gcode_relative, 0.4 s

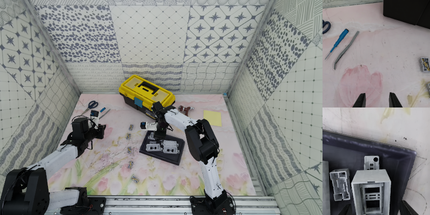R 362 -38 46, 2 26 -97, 100 -7 0, 55. L 373 278 125, 80 -14 -59, -17 -99 0, 28. Camera -109 -63 886, 63 0 -77, 0 -100 0

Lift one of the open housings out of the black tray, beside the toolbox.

T1 G91 G1 X0.0 Y0.4 Z0.7 A0.0 B0.0 C0.0 S54.0
T2 G91 G1 X0.0 Y0.0 Z0.0 A0.0 B0.0 C0.0 S28.8
